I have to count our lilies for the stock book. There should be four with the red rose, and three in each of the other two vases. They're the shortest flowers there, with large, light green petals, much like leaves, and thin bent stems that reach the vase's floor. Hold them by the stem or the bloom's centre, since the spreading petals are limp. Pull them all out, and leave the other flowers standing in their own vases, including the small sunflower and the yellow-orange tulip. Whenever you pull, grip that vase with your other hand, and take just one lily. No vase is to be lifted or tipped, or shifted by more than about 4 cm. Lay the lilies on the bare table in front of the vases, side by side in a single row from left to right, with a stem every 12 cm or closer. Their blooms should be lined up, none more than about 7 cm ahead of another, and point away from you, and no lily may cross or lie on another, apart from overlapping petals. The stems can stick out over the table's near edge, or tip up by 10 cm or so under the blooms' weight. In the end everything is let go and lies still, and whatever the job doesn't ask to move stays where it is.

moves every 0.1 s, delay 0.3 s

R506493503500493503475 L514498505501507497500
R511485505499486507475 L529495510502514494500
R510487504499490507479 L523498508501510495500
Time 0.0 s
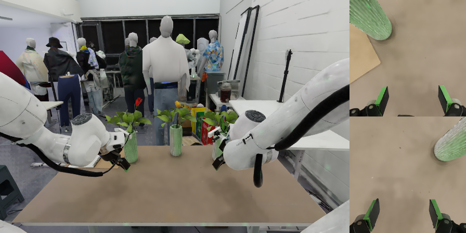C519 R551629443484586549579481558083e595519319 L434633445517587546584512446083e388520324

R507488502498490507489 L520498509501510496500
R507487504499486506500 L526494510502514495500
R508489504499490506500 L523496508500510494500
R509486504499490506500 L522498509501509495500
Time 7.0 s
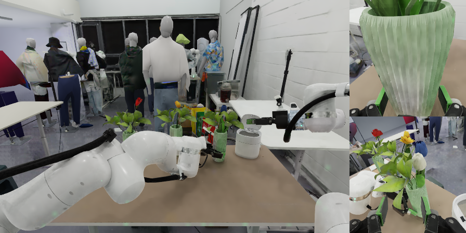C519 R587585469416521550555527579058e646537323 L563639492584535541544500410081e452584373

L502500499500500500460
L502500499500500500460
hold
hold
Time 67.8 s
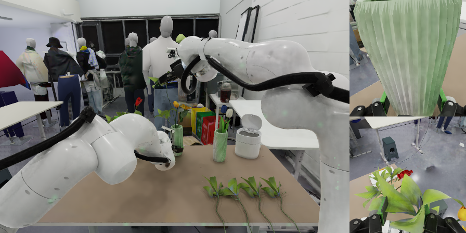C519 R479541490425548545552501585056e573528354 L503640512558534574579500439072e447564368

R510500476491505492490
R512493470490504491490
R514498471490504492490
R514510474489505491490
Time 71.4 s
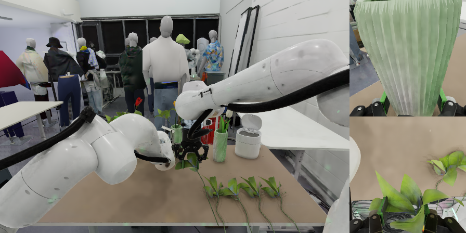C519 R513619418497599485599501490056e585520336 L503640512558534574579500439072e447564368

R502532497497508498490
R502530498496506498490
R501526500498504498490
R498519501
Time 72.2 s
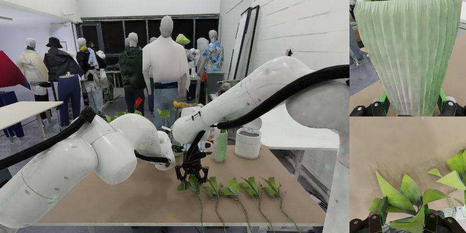C519 R515643415500597476596493472056e577523344 L503640512558534574579500439072e447564368

R499505501
R499505501
R499506501
R499508501
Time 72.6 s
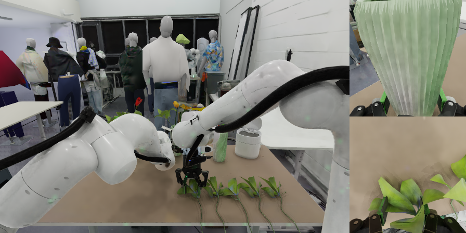C519 R515647415501597475595492471056e575524346 L503640512558534574579500439072e447564368

R500507501
R500504501500500501519
R500502501500500501519
R500501501500500500519
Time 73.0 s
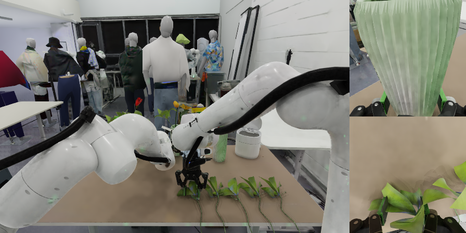C519 R515649415501597475595491470056e574525347 L503640512558534574579500439072e447564368

R500500501500500500512
hold
hold
hold
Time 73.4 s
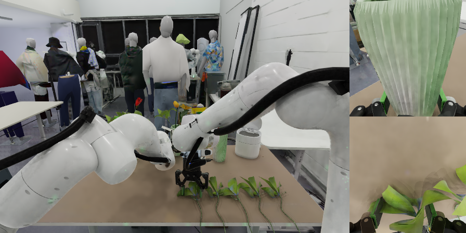C519 R515650415500597475595492470073e574525347 L503640512558534574579500439072e447564368

hold
hold
hold
R499479503501499499500
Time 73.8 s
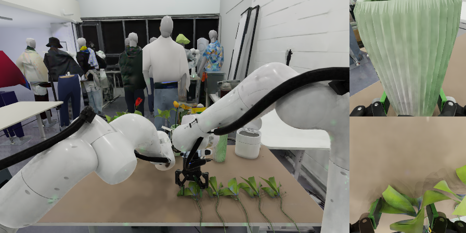C519 R515650415500597475595492470075e574524347 L503640512558534574579500439072e447564368

R499457506
R498446508503496499493
R499454508505493499493
R496466510507491498495
R494465510508489498500
R494464512510487498500
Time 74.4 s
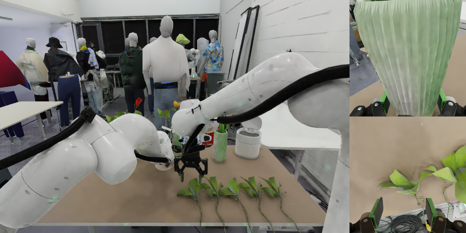C519 R514633418502598479596492474070e578523343 L503640512558534574579500439072e447564368

R493466512511486499500
R493469512512486498500
R493468513512486498500
R492467513512485498500
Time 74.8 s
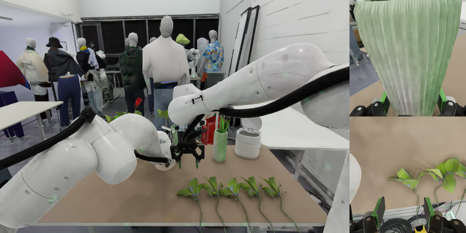C519 R511618423507599493599492491067e581521339 L503640512558534574579500438072e447564368

R493467513511485498500
R493468514511486498500
R492469514512486498500
R492472519512485498500
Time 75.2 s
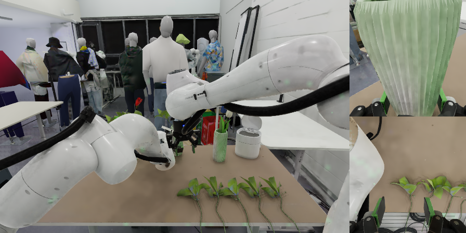C519 R508604429509599512599489512067e583520335 L503640512558534574579500438072e447564368

R493475522512485498500
R493478528511486499500
R492480531511486499500
R493484533511486498500
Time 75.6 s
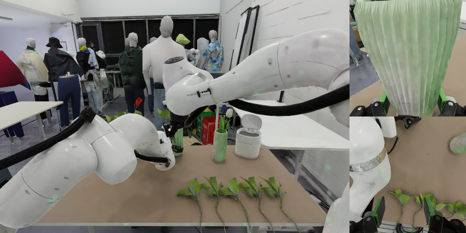C519 R505591437508595531593482531067e585519332 L503640512558534574579500438072e447564368

R492488534510487498500
R494493525507491499500
R495491526507491500500
R494488529509489499500
